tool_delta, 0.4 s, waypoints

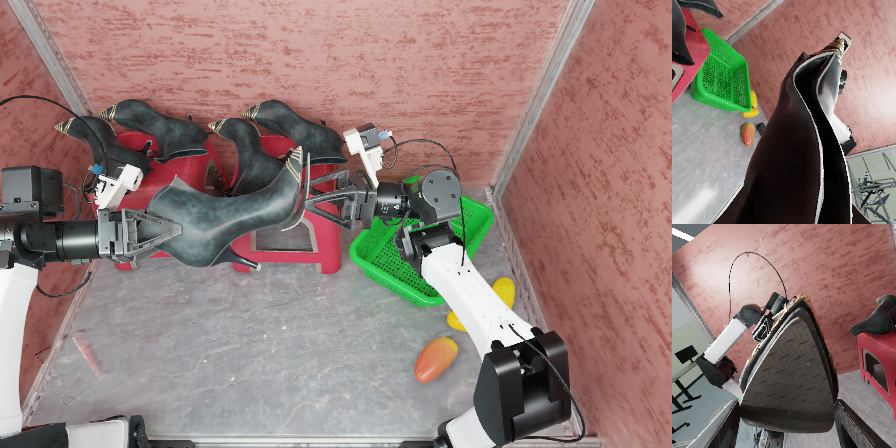R -33 442 417, -99 -14 -6, -11 42 90, 65. L -238 467 359, 95 18 25, 28 -85 -44, 46. Camera 891, 1 78 63, 100 -1 0

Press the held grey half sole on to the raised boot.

R499503500500500501495 L500500500499499499455
